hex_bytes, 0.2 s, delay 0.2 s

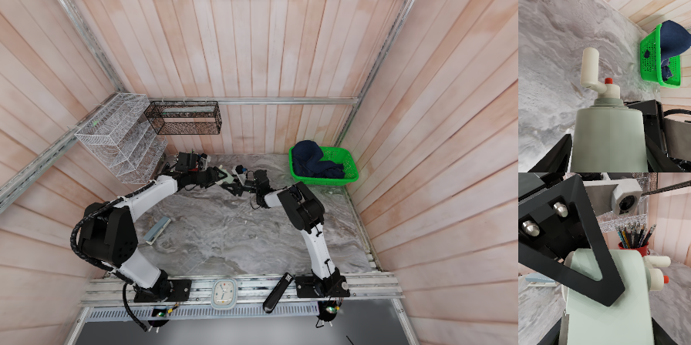R -157 655 463, -97 2 24, 24 16 96, 57. L -182 633 469, 64 62 45, 71 -70 -5, 59. Camera 799, 0 78 62, 100 0 0

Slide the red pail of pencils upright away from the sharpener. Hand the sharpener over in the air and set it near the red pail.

800800800800800800D708027FE7FD80C808807E08
